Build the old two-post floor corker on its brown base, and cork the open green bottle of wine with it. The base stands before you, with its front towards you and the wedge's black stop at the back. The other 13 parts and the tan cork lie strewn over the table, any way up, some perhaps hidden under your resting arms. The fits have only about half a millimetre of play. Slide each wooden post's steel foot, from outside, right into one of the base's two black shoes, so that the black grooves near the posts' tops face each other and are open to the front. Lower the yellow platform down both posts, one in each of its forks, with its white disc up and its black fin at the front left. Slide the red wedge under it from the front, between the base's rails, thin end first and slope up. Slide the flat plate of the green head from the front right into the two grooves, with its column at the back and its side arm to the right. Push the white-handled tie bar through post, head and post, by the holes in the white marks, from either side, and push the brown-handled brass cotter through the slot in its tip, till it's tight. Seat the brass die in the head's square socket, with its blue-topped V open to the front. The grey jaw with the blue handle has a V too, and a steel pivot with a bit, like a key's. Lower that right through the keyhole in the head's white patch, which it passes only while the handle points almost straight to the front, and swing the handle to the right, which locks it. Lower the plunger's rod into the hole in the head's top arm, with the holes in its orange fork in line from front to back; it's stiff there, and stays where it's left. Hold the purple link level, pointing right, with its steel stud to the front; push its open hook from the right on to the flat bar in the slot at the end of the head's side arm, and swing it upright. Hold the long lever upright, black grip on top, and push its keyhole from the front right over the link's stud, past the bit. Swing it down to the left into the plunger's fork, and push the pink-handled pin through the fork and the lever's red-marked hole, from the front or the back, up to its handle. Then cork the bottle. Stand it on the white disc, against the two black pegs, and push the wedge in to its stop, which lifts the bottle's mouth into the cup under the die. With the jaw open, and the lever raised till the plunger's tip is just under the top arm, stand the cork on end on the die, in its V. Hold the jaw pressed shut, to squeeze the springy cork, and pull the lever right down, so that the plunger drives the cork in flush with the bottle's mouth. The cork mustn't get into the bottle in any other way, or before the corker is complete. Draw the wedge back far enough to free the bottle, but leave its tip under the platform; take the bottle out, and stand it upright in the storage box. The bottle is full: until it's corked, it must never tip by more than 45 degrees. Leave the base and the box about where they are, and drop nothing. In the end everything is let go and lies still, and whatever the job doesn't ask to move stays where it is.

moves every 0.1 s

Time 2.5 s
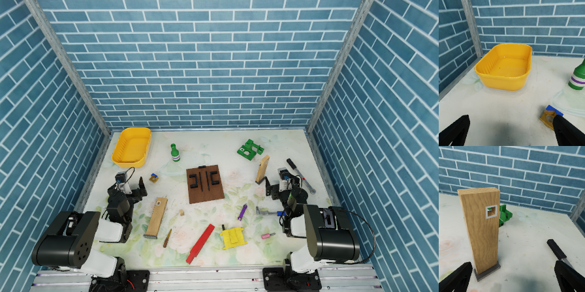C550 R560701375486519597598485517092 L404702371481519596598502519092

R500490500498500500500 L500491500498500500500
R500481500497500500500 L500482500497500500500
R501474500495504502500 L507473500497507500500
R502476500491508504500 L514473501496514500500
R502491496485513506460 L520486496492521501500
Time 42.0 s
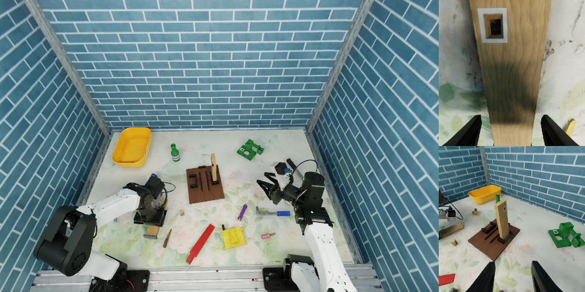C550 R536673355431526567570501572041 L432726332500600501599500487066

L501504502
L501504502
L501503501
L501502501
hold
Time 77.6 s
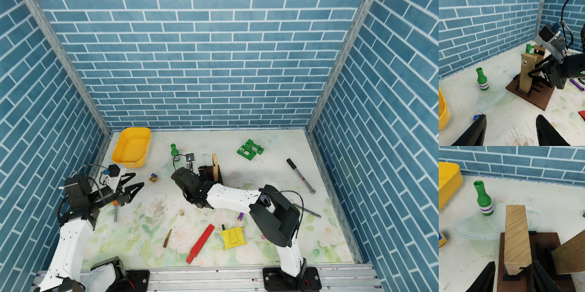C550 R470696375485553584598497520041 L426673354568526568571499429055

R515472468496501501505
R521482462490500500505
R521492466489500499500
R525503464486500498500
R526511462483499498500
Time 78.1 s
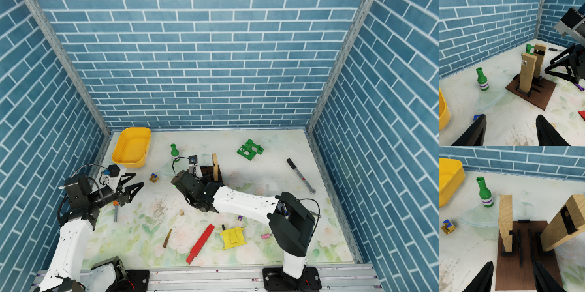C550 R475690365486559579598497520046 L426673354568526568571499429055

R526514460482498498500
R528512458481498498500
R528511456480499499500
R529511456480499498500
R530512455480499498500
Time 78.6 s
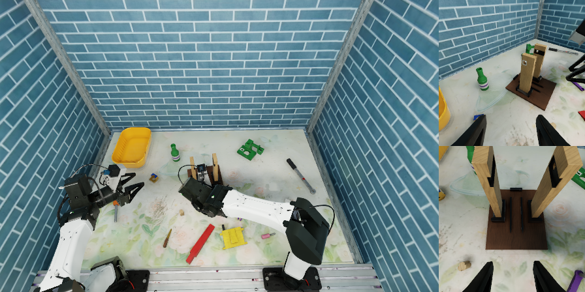C550 R485694351488575565598497522046 L426673354568526568571499429055

R532513454479499498500
R532513454480500498500
R532512453480500498500
R532512452479500497500
R531512454480499497500
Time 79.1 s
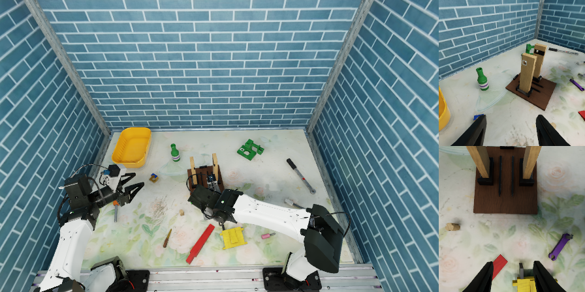C550 R495698337491587548597497523046 L426673354568526568571499429055

R532512454480499497500
R534513452479500497500
R531511456481500498500
R530512456481500498500
R529512457481500498500
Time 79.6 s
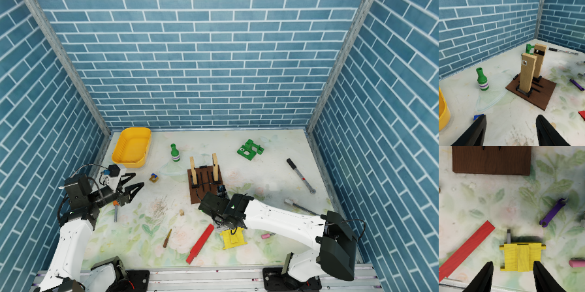C550 R505702324494595530597498524046 L426673354568526568571499429055

R528512459482500498500
R522508468486501498500
R516512476490501499500
R512515483492501499500
R510517486494501499500
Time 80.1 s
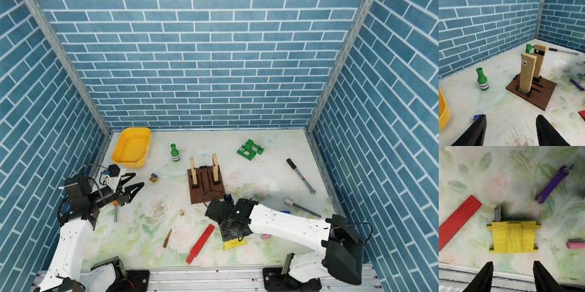C550 R511707316498598519597498524046 L426673354568526568571499429055

R507514490495501501500
R504511492496501502500
R504511493496501501500
R504509493496501501500
R505510493496501501500
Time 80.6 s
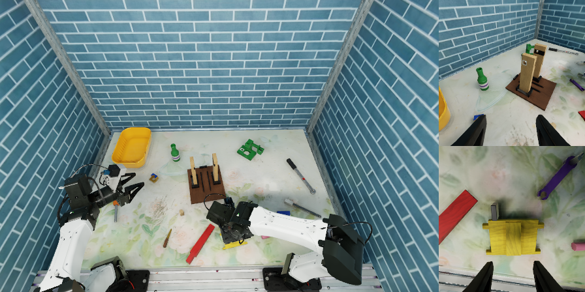C550 R512711315497598518597498525046 L426673354568526568571499429055

R506511492496501500500
R506509493496501500500
R505506494496501500500
R504504494496501500500
R505504494496501500500
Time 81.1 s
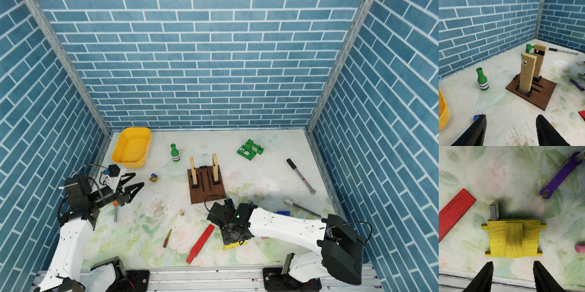C550 R512712315496598517597499525046 L426673354568526568571499429055

R506504494496501499500
R506504494496501499500
R506503494497501499500
R504501495
R502500497
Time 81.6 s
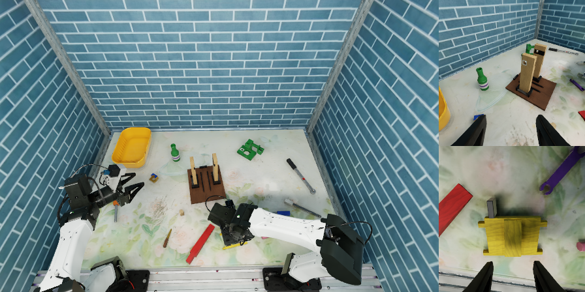C550 R512714314497599514597500524046 L426673354568526568571499429055

R501498499
R501498499
hold
hold
hold
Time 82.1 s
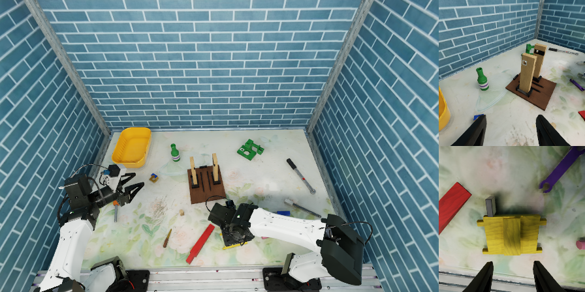C550 R513713313497599514597500524046 L426673354568526568571499429055

hold
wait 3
R497507504500500501500
R495513507500500502500
R493517508
R494519506
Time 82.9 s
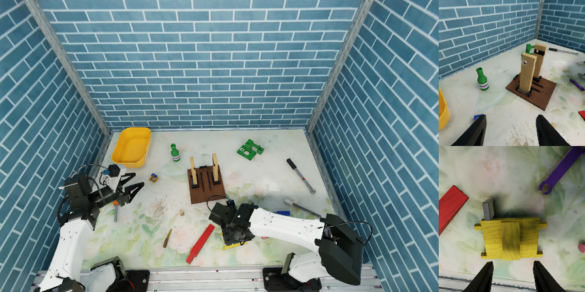C550 R513716314497599514598500522046 L426673354568526568571499429055

R495518504
R497516503499498501500
R498514503
R497511502
R498511501499498499500
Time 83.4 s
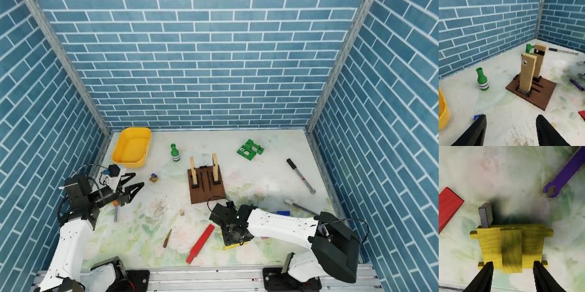C550 R512720315496599514598501522046 L426673354568526568571499429055

R499512500
R500513500498498498500
R501511500
R500508500
R500507500
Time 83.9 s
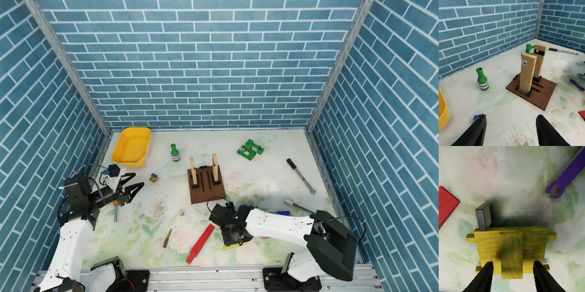C550 R512721315497599513597500522046 L426673354568526568571499429055

R500506500
R500506500
R500506500
R500505500
R500503500
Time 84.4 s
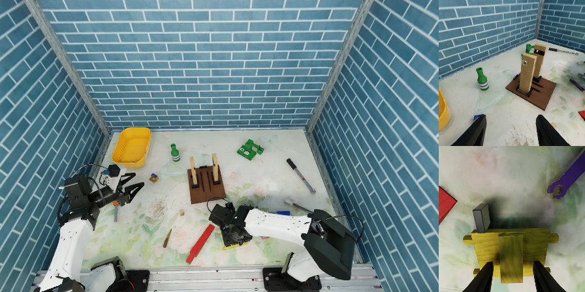C550 R513723315497599512597500523046 L426673354568526568571499429055

hold
hold
R500500500500501500460
R500500500500501500460
R500500500500501500474
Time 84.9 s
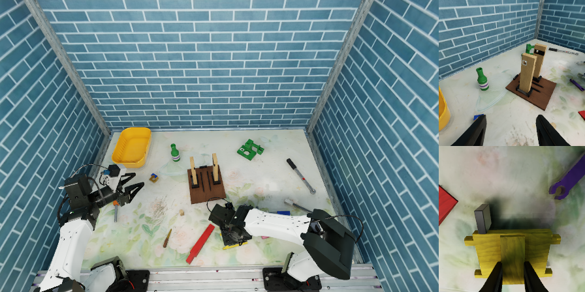C550 R512723315497599512597500524024 L426673354568526568571499429055

R500500500500501500477
R500500500500500500477
R500500500500500500477
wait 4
R501494499 L505500502492498497500
R502487499500500499490 L509500504485496493500
R503476498499500498490 L511500505478495491500
R504465498499500498490 L512501505474494489500
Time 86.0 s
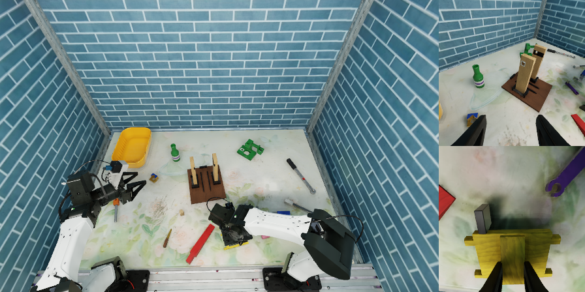C550 R513721315499599511597498524024 L428672355568530567572488431055

R495457507504495503490 L512503504472492489484
R490455514509491508490 L513506502470491489484
R493467512508491507490 L508506500477493492491
R492474516511489508490 L508505500477492492500
R490477520513487510490 L510505499476492492500
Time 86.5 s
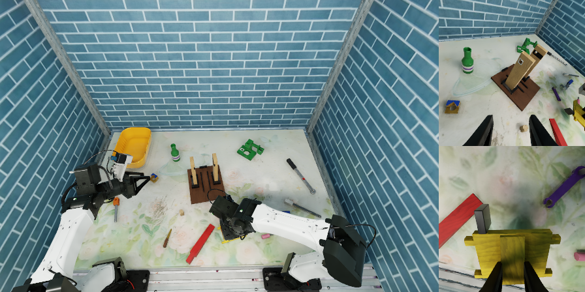C550 R510710318490598516595504532024 L432672356568540562574463443040

R488477525517485512490 L516503498473492492500
R487478528520483514490 L517501498472491492500
R486480527521482513490 L517502497470490492500
R485480527522481514490 L516503496469489492500
R482478528522481515490 L516504494469489493500
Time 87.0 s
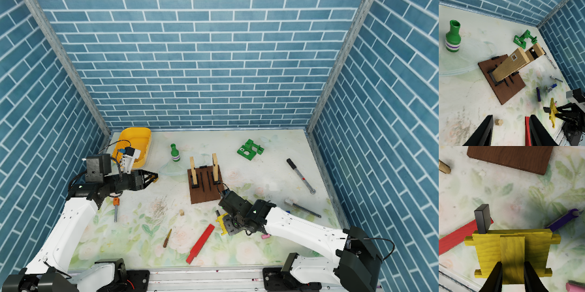C550 R509706326473592530587509549024 L440671356568551553572441464040

R480476528523481516490 L516504493469488494500
R478474527523480516490 L517504491469488495500
R477473526524480517490 L517503491469488495500
R477470526524480517490 L517503490469488496500
R476468525525480518490 L516503489469487497500
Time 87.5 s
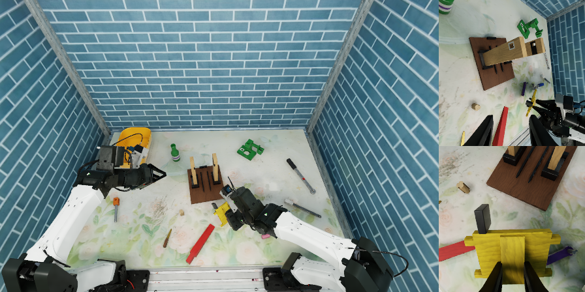C550 R507704334455579541575508566024 L448670355567562541570429493040

R476466524526479518490 L517503488469487497500
R476464522527479518490 L517503487469487497500
R477462520528479518490 L517503487469487497500
R478460519529479518490 L517503486469487498500
R481461518528480517490 L517502486469488498500
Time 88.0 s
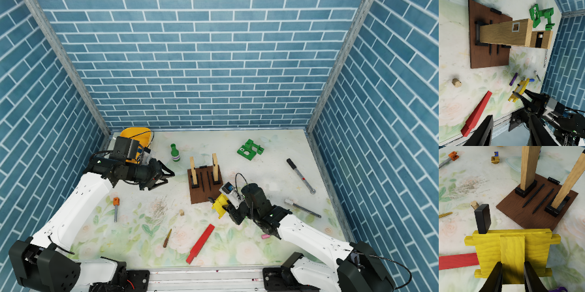C550 R504701341436562545560503580024 L456669353567570527565428525040

R483461518528481516490 L517502486469488498500
R484463517527482515490 L517502487469488497500
R485467515526482514490 L518502487469489496500
R488468513526482513490 L518501487469489495500
R490467511527482512490 L519499487468490495500
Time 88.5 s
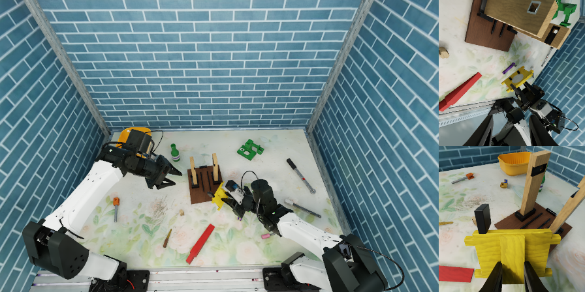C550 R503697348422544545547492588024 L463669352567573513556438555040

R490469507523486510490 L520499487468490495500
R490471502518489508490 L521499486468490495500
R490474499513492507490 L521500486468490496500
R492479499510494505490 L521500486468491497500
R494482500508496504490 L523500488469491497500
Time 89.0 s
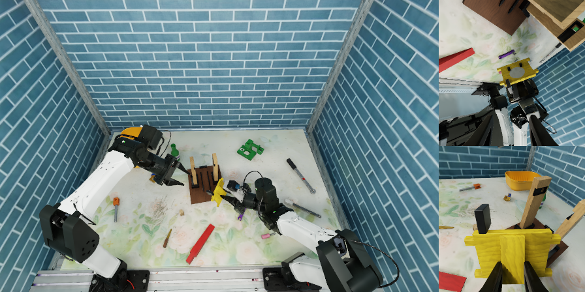C550 R501694349416534543540483590024 L471668351571570498546456577040

R495484500507497504490 L524501487469491498500
R496487500506498503490 L523506486475494499500
R498490500504499502490 L520508486481496500500
R499494500503499501490 L516510487487497500500
R500496500 L513509490490498500500
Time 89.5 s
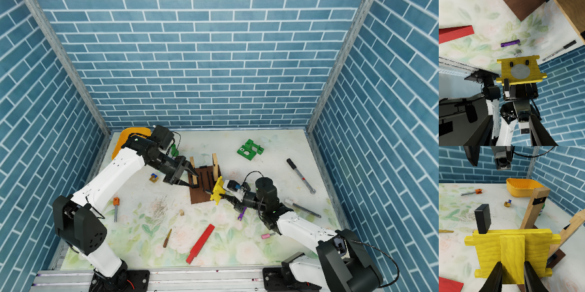C550 R500691349415530543538480590024 L478670349573568489540471587040

R500497500 L511511492491498500500
L510510492492499500500
L510511492492499500500
L510512491492499501500
L510512491492500501500
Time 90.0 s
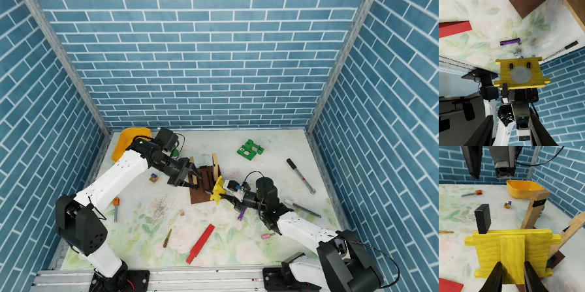C550 R500690349414529543538479590024 L481672349573567488539473588040

L507511492493500501500
L504510493493500501500
L502509493493500501500
L502508493494500501500
L501508492494500501500
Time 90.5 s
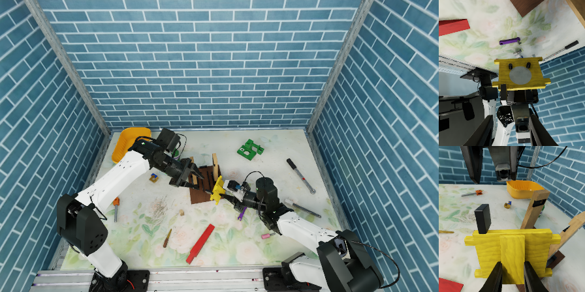C550 R500690349414529543538479590024 L483672349574567488538473588040

L501508492493500502500
L501506493494500501500
L501503494496500501500
L500501496
L499501497
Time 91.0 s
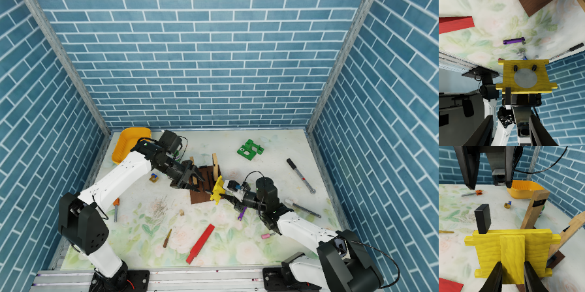C550 R500690349414529543538479590024 L483674347573567485538478590040

L499501498
hold
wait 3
L504502500
L509505499
L512508498
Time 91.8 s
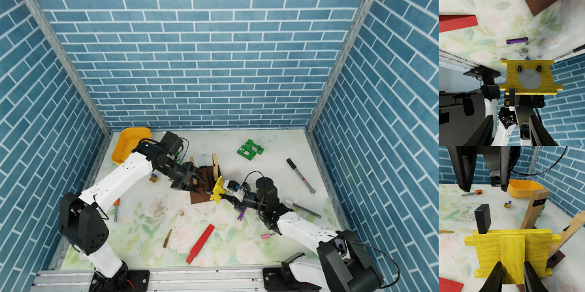C550 R500690349414529543538479590024 L484675345572567483539480590040

L513509499
L511508503503499499500
L510506505504498499500
L509504507504498499500
L509504506504498499500
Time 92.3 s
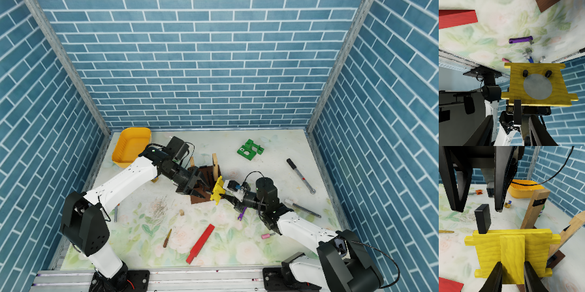C550 R500690349414529543538479590024 L488679343573566482539481590040

L506502507504499500500
L505503506504499500500
L505504505504499501500
L505505505503499501500
L503504505503499501500
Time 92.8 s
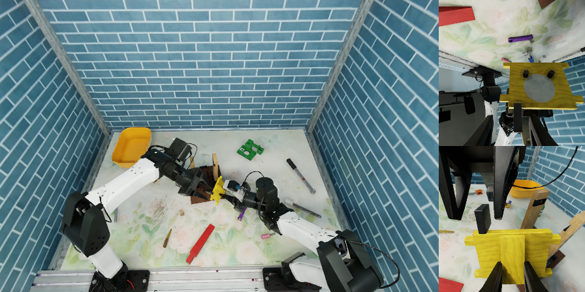C550 R500690349414529543538479590024 L490680343573566482540481590040

L502503507503499501500
L501503507503498501500
L501503507503499501500
L501503507503499501500
L500502506503499501500
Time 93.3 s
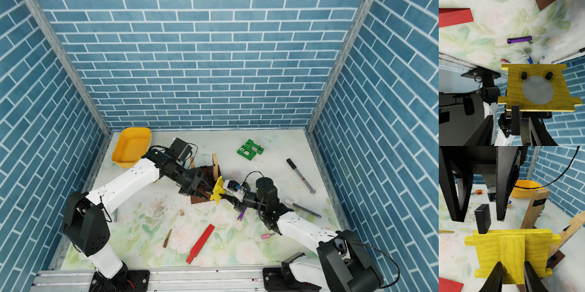C550 R500690349414529543538479590024 L490681344573567483539480590040

L500501504
L500500503
hold
hold
L500499500500500499460
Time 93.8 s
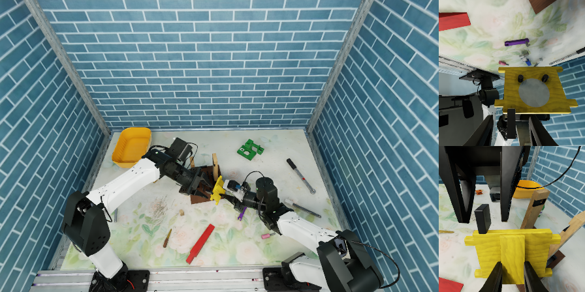C550 R500690349414529543538479590024 L490681345572567485539479590030

L500499499500500499460
L500499499500500500482
L500499499500500500493
L500499499500500500493
L500499499500500500493
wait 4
R499500499500500500514
R499500499500500500513
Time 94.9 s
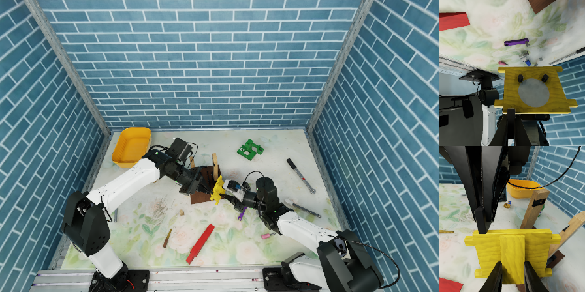C550 R500690349414529543538479590030 L490681345572567485539478590008

R500500500500500500512
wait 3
R504500497
R508498495
R512498493
R514501490
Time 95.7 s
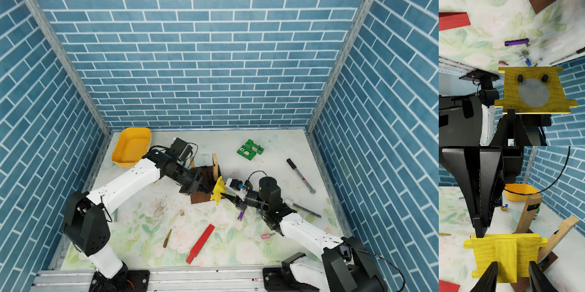C550 R502686350415526545540476589036 L490681345572567485539479590008

R518505485496498499500
R522508481495498498500
R528504478492498499500 L493493504504501502493
R531499477490498499500 L487488509509502505493
R523502479489497499500 L487486510510502505493
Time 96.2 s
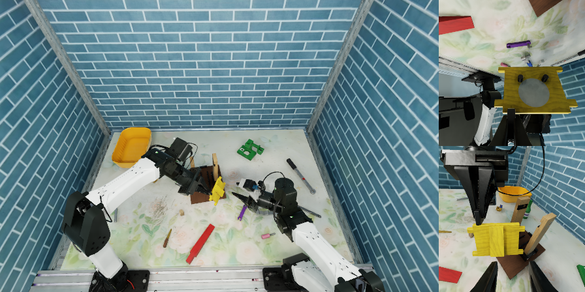C550 R514680347417525549544475586036 L489680344570570485540478589008

R523502490487501501500 L490484514515503506493
R525502501485505504500 L492488515517504508493
R525502505486507504500 L493490514517504508493
R527498508487509506500 L495490515518504509493
R528495509488510507500 L494492516519504510493
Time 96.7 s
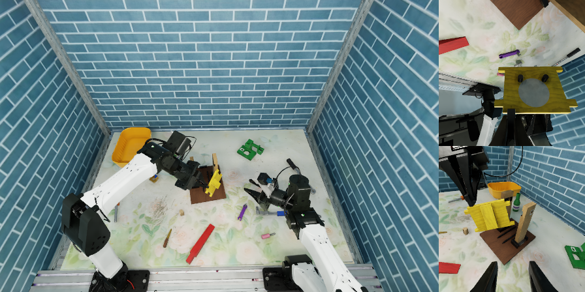C550 R525677350422527557555485582036 L486676349563577496545467583008

R526495508489510507500 L496492514517504509493
R528494508489511508500 L497490515518505510493
R530494508489511509500 L497489516518505510493
R527496507490510509500 L498490516517504509493
R514499502492505507500 L497492518518504510493
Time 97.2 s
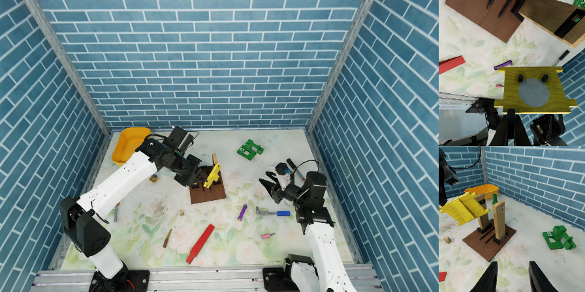C550 R539672355433526569570494571036 L485672353555583509553456573008

R501504498493500505500 L497492519519504512493
R497506496494498504500 L497488521521505513493
R497505497495498503500 L498487523523505513493
R497505497496498503500 L497491524523505514493
R497505497496498503500 L496493525523504515493
